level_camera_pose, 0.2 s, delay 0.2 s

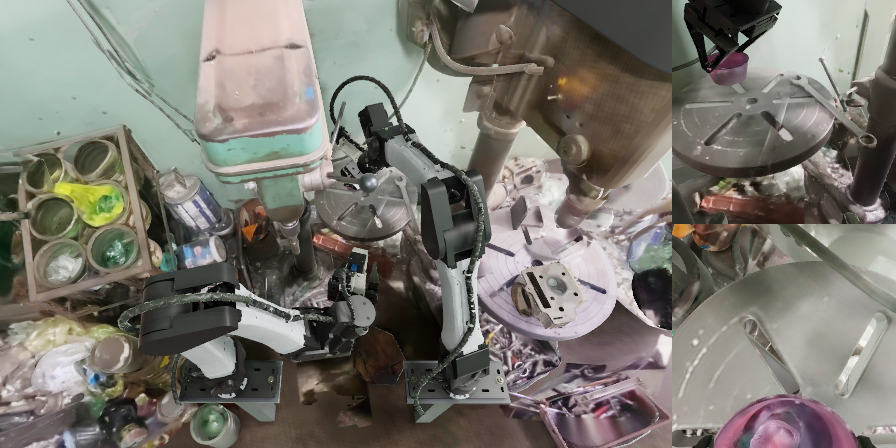R 26 757 670, -36 86 37, 68 -3 74, 62. L 36 733 393, 28 18 94, 96 1 -29, 51. Camera 817, -2 83 56, 100 3 0
R507689417464586537568497574062 L509683348528518594596501471051

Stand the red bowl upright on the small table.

R496703419456586527554501584056 L509683348528518594596501471050
